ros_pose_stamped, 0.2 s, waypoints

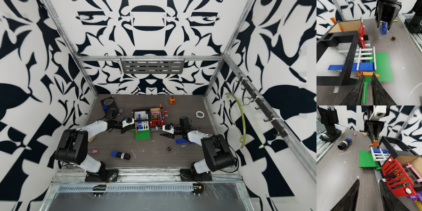R 259 -84 121, 14 93 -35, 97 -5 24, 43. L 300 119 116, 15 -85 -50, -99 -10 -14, 19. Camera -129 -46 891, 63 -2 -77, -1 -100 1
right_pose: {position: {x: 0.2589, y: -0.0845, z: 0.1208}, orientation: {x: -0.547, y: -0.613, z: -0.476, w: 0.313}}
right_gripper: {position: 0.0430}
left_pose: {position: {x: 0.3002, y: 0.1194, z: 0.1160}, orientation: {x: 0.618, y: -0.607, z: 0.407, w: 0.288}}
left_gripper: {position: 0.0193}

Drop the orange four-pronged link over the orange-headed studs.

right_pose: {position: {x: 0.2587, y: -0.0845, z: 0.1207}, orientation: {x: -0.547, y: -0.613, z: -0.476, w: 0.313}}
right_gripper: {position: 0.0427}
left_pose: {position: {x: 0.2994, y: 0.1178, z: 0.1140}, orientation: {x: 0.617, y: -0.609, z: 0.404, w: 0.291}}
left_gripper: {position: 0.0000}
